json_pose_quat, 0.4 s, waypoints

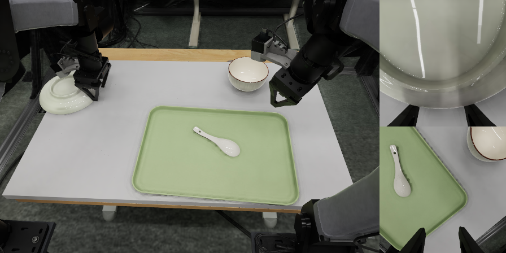R 288 -271 148, 24 19 -95, 75 -66 6, 44. L 433 217 15, -4 9 -100, 100 -7 -4, 60. Camera -142 -105 562, 63 5 -78, 5 -100 -3
{"right": {"position": [0.288, -0.271, 0.148], "rotation": [0.034, -0.898, -0.411, -0.152], "gripper": 0.044}, "left": {"position": [0.433, 0.217, 0.015], "rotation": [0.044, -0.731, -0.680, -0.015], "gripper": 0.060}}

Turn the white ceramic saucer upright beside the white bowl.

{"right": {"position": [0.252, -0.268, 0.154], "rotation": [0.073, -0.870, -0.464, -0.149], "gripper": 0.045}, "left": {"position": [0.438, 0.228, 0.032], "rotation": [0.039, -0.736, -0.676, -0.028]}}
